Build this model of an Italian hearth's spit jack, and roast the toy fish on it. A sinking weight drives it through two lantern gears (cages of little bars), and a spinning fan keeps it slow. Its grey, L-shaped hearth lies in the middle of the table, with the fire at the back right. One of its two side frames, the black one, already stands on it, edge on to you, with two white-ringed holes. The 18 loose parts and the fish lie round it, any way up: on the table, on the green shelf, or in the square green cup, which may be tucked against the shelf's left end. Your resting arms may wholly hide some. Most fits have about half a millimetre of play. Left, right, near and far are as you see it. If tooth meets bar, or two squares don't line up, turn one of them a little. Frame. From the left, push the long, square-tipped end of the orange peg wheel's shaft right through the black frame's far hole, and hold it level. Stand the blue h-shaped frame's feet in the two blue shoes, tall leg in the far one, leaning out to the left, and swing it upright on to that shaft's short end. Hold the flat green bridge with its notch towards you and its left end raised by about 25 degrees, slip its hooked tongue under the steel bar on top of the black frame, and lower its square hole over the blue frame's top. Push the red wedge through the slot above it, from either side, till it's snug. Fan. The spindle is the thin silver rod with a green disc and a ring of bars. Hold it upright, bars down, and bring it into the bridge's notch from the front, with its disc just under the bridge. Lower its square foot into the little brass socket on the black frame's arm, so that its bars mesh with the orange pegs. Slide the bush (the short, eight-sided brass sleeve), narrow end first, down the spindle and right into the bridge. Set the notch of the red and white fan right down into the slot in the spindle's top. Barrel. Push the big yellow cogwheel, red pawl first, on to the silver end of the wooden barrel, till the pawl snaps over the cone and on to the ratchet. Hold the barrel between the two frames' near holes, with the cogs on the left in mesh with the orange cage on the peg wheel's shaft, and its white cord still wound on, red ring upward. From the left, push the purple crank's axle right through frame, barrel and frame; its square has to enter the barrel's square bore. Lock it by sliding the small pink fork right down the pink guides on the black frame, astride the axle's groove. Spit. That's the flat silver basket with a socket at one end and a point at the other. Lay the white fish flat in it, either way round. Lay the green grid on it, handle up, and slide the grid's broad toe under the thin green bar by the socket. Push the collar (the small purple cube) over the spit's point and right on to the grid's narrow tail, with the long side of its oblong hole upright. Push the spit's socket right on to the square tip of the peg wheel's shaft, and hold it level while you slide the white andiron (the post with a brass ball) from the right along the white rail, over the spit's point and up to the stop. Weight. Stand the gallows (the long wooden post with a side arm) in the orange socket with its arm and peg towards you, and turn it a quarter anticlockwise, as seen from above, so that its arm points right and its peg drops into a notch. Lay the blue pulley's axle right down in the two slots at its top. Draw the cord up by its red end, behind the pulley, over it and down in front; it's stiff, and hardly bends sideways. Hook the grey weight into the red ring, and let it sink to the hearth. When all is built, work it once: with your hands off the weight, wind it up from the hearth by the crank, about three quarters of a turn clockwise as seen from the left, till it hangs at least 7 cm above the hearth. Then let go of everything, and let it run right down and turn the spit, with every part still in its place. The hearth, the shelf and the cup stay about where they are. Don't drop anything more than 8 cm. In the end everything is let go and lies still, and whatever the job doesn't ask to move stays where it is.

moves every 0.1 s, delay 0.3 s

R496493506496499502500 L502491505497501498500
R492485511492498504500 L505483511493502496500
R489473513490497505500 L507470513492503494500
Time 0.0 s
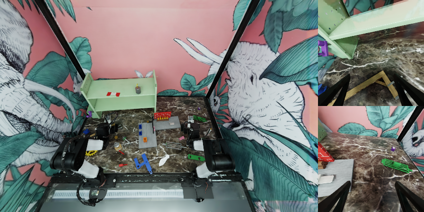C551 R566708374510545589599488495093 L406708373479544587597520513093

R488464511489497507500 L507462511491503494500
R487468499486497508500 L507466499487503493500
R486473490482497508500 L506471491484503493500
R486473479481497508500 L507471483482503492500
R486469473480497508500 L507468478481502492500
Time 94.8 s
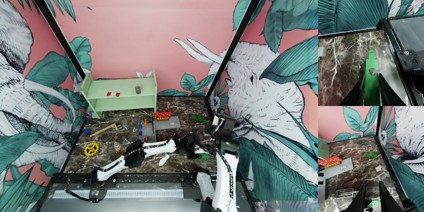C551 R582654340522565573596498473026 L576708310572568488484499401029

L501504500
L501503500
L501503500
L501503500
L501503500
L501503500
L500503500
L501503500
L500503500
L500503500
L500503500
L492501512501499502490
L484499525502499504490
L477497536503499506490
L478496532503499505490
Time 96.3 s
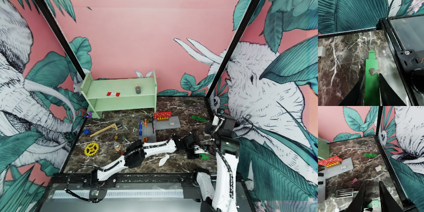C551 R582654340522565573596498473026 L576708310572568488484499401029

L474491534503500506490
L471487531503501506490
L467483531503503507490
L465478530503502507490
L463471533502501506490
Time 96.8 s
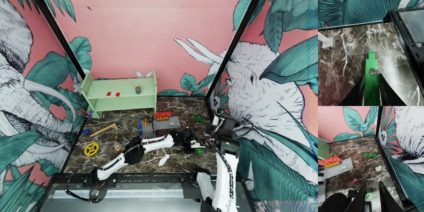C551 R582654340522565573596498473026 L570711321568573491487500401029

L462468532501501505490
R495503511501495499500 L462462530500500505490
R490506521502489498500 L462457528500499504490
R487508530502486497500 L462456526499498503490
R484512536502483496500 L460457523498496504490
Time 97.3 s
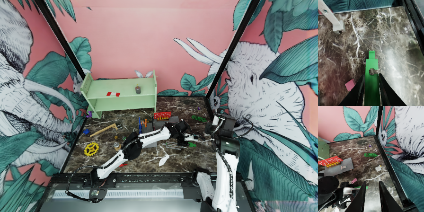C551 R582654340522565573596498473026 L558712334560579492488499401029

R482514537503482496500 L459458523497495504490
R481512536504482496500 L459458522497494503490
R480511534505481496500 L458458521497493503490
R478509533506481495500 L457457520496492503490
R478509531507481495500 L458457519496492503490
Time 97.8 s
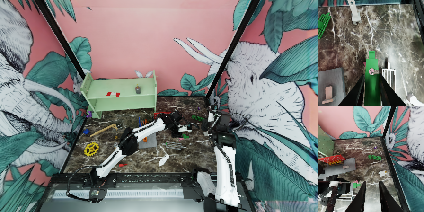C551 R578658349513565575599495487026 L547704346557582494495497400029

R476511530506481495500 L457458518496491503490
R476512529506481496500 L455459516495490503490
R475512528506481496500 L454460514494489503490
R474513526507481496500 L453458513495488502490
R472513524507481496500 L453458512495488502490
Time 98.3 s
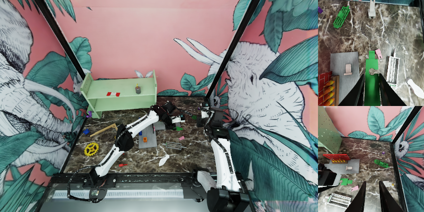C551 R571662360500562578599490507026 L534696357554584498507494400029

R472513522507481496500 L453458510495488502490
R471513521508481496500 L451462508495488503490
R471514519508481496500 L450464507496488503490
R471514518508481496500 L450465505496489503490
R470513516508481496500 L448466504497490504490
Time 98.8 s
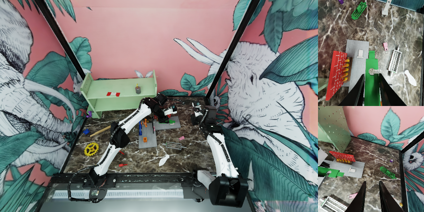C551 R563668368487559580595485526026 L520687367552585502522489403029

R469514514508481496500 L446470502497491505490
R469514512508481496500 L446473501497492506490
R469515510509481497500 L444474498500496507490
R469516508509481497500 L442477495502500508490
R469515506509481497500 L443479492503503508490
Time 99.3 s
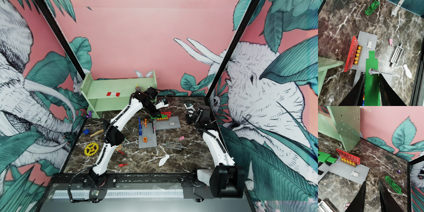C551 R552674375472554579586478545026 L503678373549587506536486408029

R464517505510479496500 L445488488504511509490
R460519504511477496500 L448498486506517511490
R457522500512475496500 L452511487505522511490
R457522497513475496500 L456518490505524510490
R469513496511481498500 L469510493505519507490
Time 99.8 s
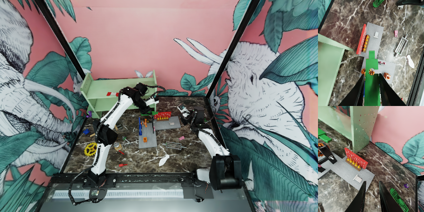C551 R543680378460550577576471559026 L488674375545589509536491407029

R471510494511482498500 L479501493504512504490
R473508493511483498500 L486494491503507504490
R472513491510483498500 L489492490501504503490
R479513491507487499500 L490490489501503502490
R483511491506489500500 L489490489
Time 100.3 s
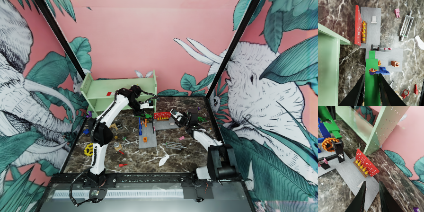C551 R531686378445545571559461571026 L478681374540592504517497401029

R484508491506489500500 L491491489
R483509491505489500500 L493494493
R484511490504490499500 L495500496
R486511490503491499500 L496505498497499502490
R487511489503491500500 L497505499
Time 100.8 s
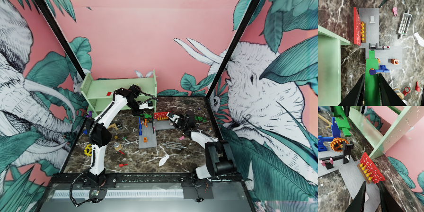C551 R525689377437540567550454574025 L476678373539592506513501401029

R488511489503492500500 L499504500
R489512489502492500500 L501504501
R490510490501493500500 L501503502
R493508492501494500500 L501503502
R494508492500496500500 L501503502
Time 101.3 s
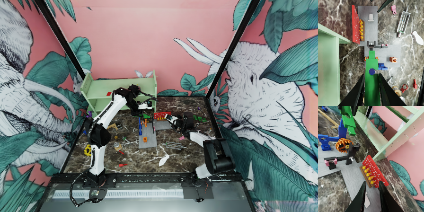C551 R521691375433538564544451575025 L475678371538592505513499401029

R495508493499496500500 L501503502
R495509492499496500500 L501503502
R496509493499497500500 L501503502
R497508493499497500500 L501501502
R497505496
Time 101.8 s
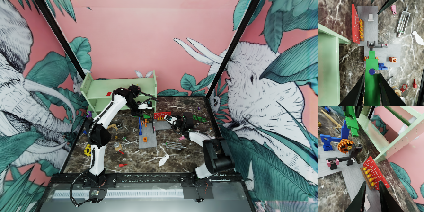C551 R520691375432537563542449575025 L475678371538592504513499401029

R498501498
hold
hold
hold
hold
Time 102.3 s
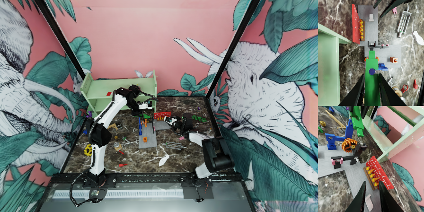C551 R519693373430537561540450577025 L475678372538593504513499401029

L503502499
L505504499501501502490
L506506498
L507507498500501503490
L507505498
L508503498
L507501498
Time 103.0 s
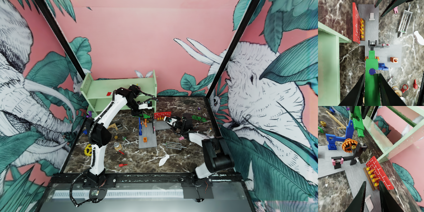C551 R519693373430537561540450577025 L475679372537593505514499401029

L505499498
L504500497
L503501496
L503502496
L503502496
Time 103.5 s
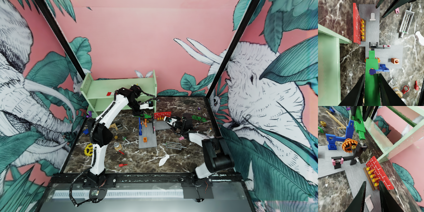C551 R519693373430537561540450577025 L476679373536593505514500401029

L503502497
L502502497
L500501498
hold
hold
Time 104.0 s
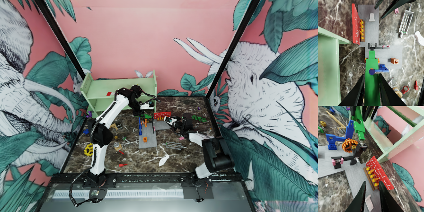C551 R519693373430537561540450577025 L477679372536593505514500401029

hold
L500501499
L501501499
L501501499
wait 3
L501502499
L501503500
L502503500
L502500501
L502500502
L503500503
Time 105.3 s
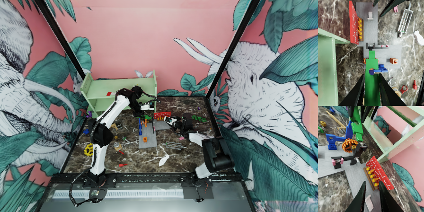C551 R519693373430537561540450577025 L477681371535594503513498401029

L503500503
L503501503
L503501503501500498490
L503500504
L503499503
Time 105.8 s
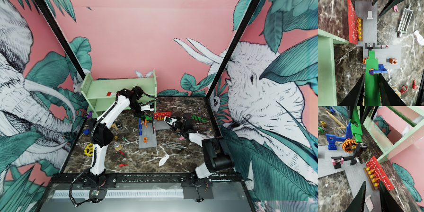C551 R519693373430537561540450577025 L478682371534594503513498401029

L503498503
L504499503
L505498503
L507498503502500497490
L508498503502500497490
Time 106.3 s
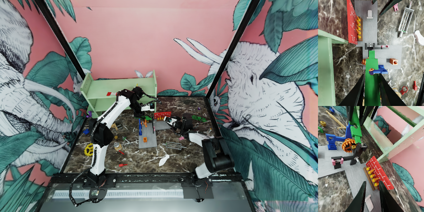C551 R519693373430537561540450577025 L478683371534594502513498401029

L509499503501500497490
L510499503501500497490
L512499504502501497490
L514500504502501497490
L516500505502501497490
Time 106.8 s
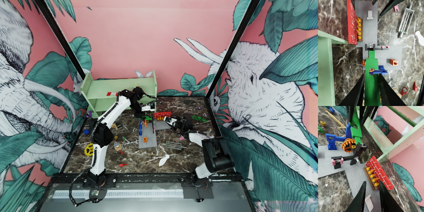C551 R519693373430537561540450577025 L478683371534594503514498401029

L518499505503501496490
L520498506503501495490
L523497506503502494490
L525496506503503492490
L528495506504503491490
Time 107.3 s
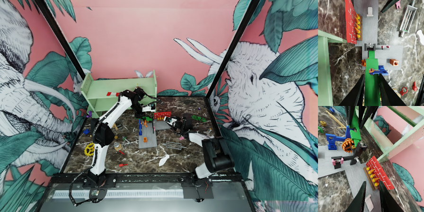C551 R519693373430537561540450577025 L479685371532595502515497401029

L530493505504504489490
L530492505504504489490
L500500500500500500490
hold
hold
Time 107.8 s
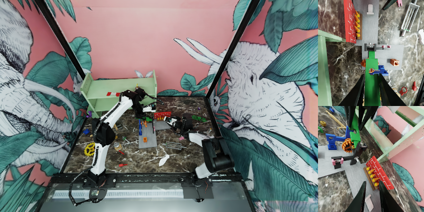C551 R519693373430538561540450577025 L479686371530595501516496401029

L502500500
L499498500
L496496499
L493493500
L492489501502501497490
L495483502503501496490
L498479503504501494490
L500472505505502492490
L501468506506502491490
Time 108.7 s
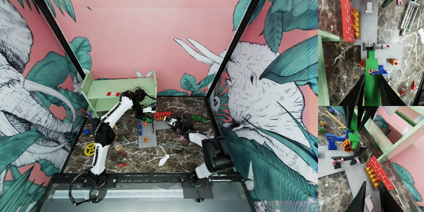C551 R519693373430538561540450577025 L478687370529596500515495401029

L501470505506502492490
L499476502505501494490
L500480500504501495490
L500480500504501495490
L499480500504501495490
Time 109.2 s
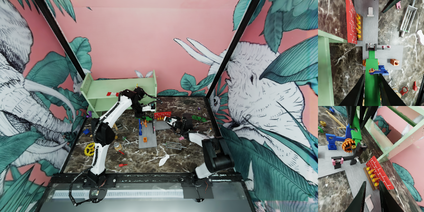C551 R519693373430538561540450577025 L479685372532595501514497401029

L500480500504501495490
L500481500503501495490
L500486500502501496490
L500493501
L500498501
hold
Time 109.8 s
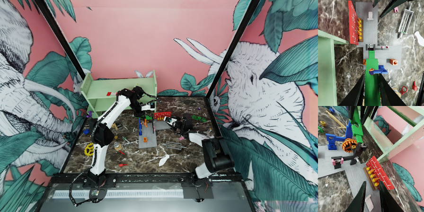C551 R519693373430538561540450577025 L479681371535594503514498401029

hold
hold
L499502501
L499502500
L499503500
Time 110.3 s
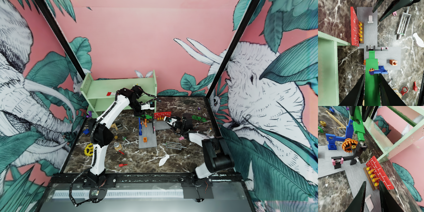C551 R519693373430538561540450577025 L479679372537593504513499401029

L499504501
L499505501
L499506502
L499507502
L499508501
L499509501
L500510501
L500510502
L500509502
L500508502
L503508501
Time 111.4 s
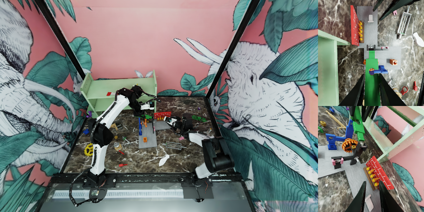C551 R519693373430538561540450577025 L478679372537593504513499401029

L506508500
L507508500
L508509500500501500490
L508510502
L510510501
L511511500
L513512500
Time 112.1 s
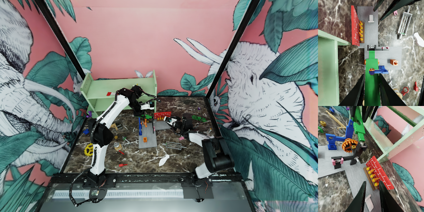C551 R519693373430538561540450577025 L478680372537593505513500401029

L513513501
L513514503
L514516504
L515517504
L515516503499500500490
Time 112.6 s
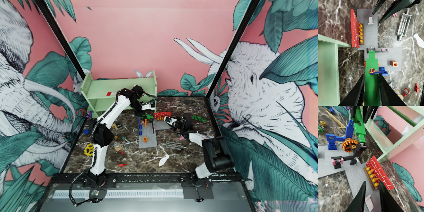C551 R519693373430538561540450577025 L481679372538592505512501401029

L516515503499500499490
L515515502498500498490
L512516502
L510516501
L505517501497499501490
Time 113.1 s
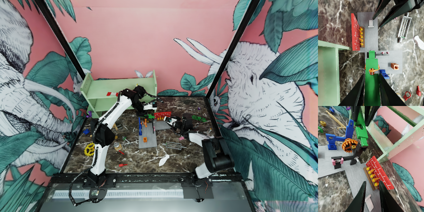C551 R519693373430538561540450577025 L484680373539592506511502401029

L502518501497499503490
L499518502496498504490
L499517502496498503490
L496517501496498504490
L495516501497497505490
L495516501497498505490
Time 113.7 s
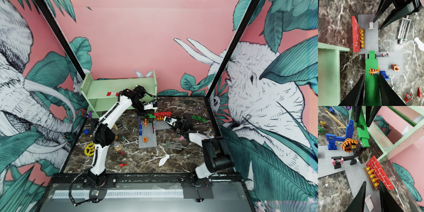C551 R519693373430538561540450577025 L484680373540591506511502401029

L495515501497498505490
L496515501497498505490
L496515501497498504490
L497514502498498504490
L498514503498498504490
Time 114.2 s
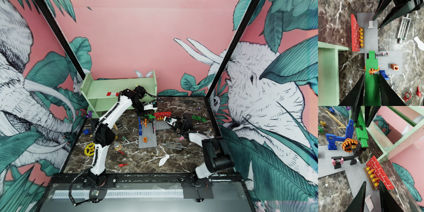C551 R519693373430538561540450577025 L484680372539592505511501401029

L498514503498498503490
L498514502498498503490
L498513502498499503490
L497511500498499503490
L500500500500500500490
hold
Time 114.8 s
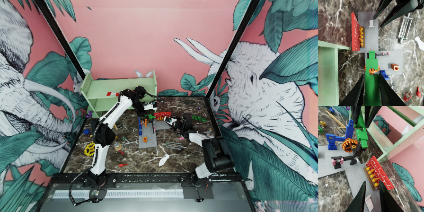C551 R519693373430538561540450577025 L484681373539592505513500401029

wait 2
L494499500
L490497500
L487495500
L484494500
L485493499
L483492499
L480490498
L478489498501499502490
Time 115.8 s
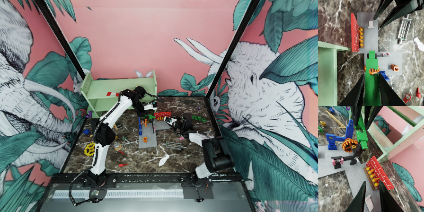C551 R519693373430538561540450577025 L484681373541591504512499401029

L477491497501498505490
L476493495500497508490
L478493496501497508490
L478493496501498508490
L478493496501498508490
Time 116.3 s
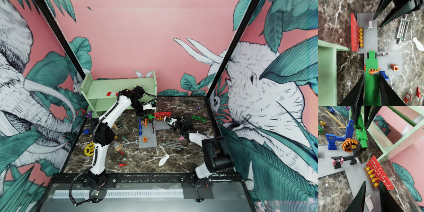C551 R519693373430538561540450577025 L483681373543590503512498401029

L478493496501498508490
L478493496501497508490
L478493496501497508490
L479494496501498508490
L484496497500498506490
L499492499
L512490498502503494490
L515489498502503493490
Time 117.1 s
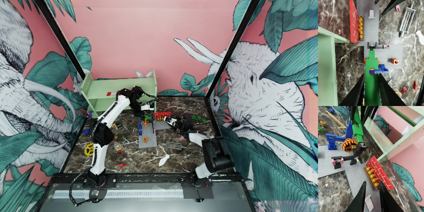C551 R519693373430538561540450577025 L476682372532595504515498401029

L513489499502503493490
L512490499502502493490
L510491499502502494490
L508493500502501496490
L504498500
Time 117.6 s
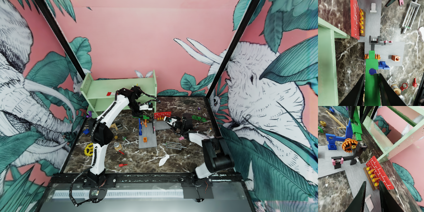C551 R519693373430538561540450577025 L474682372531595503516498401029

L501503501
L500504501
L499504501
L499504500
L498504500
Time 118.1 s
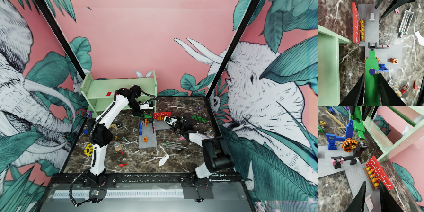C551 R519693373430538561540450577025 L477679372536593505515500401029

L499504500
L499503500
L499503501
L499502500
L500503500
L501504500
L501505500
L502505501499501501490
L503505501
L504505501
L504506501
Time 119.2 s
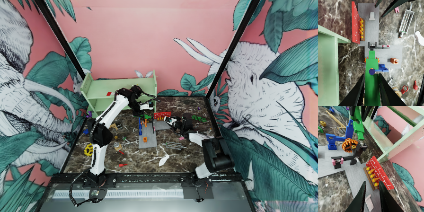C551 R519693373430538561540450577025 L477680372535593505515499401029

L504507501
L504508501
L505508502
L504509501
L503508501
L503509502
